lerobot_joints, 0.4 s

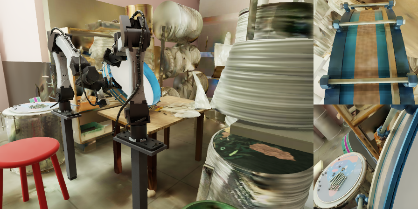R joints 61 90 70 5 -21 27, 188 148 313, 13 96 -24, 82 -24 -52, 16. L joints -91 85 46 -29 -67 76, 149 29 158, 91 -17 -37, -8 82 -57, 92. Camera -487 -828 325, 73 64 -22, 66 -75 0
{"right_j1.pos": 60.5, "right_j2.pos": 89.7, "right_j3.pos": 69.8, "right_j4.pos": 5.0, "right_j5.pos": -21.2, "right_j6.pos": 26.7, "right_grip.pos": 17, "left_j1.pos": -91.3, "left_j2.pos": 85.0, "left_j3.pos": 46.2, "left_j4.pos": -29.3, "left_j5.pos": -66.5, "left_j6.pos": 76.3, "left_grip.pos": 99}

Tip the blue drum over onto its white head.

{"right_j1.pos": 60.5, "right_j2.pos": 95.4, "right_j3.pos": 76.1, "right_j4.pos": 0.3, "right_j5.pos": -22.7, "right_j6.pos": 31.2, "right_grip.pos": 0, "left_j1.pos": -108.1, "left_j2.pos": 79.0, "left_j3.pos": 50.2, "left_j4.pos": -48.0, "left_j5.pos": -66.4, "left_j6.pos": 62.3, "left_grip.pos": 100}
